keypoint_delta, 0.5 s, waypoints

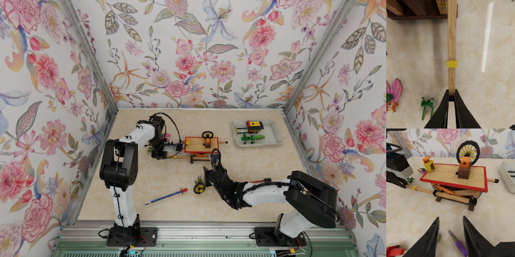R 79 788 412, -30 45 84, 95 8 30, 40. L -142 824 494, 21 98 0, -3 1 -100, 10. Camera 876, 0 77 64, 100 -1 0

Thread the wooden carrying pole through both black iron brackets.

R500500500495499499504500502 L502501500502500503501500494
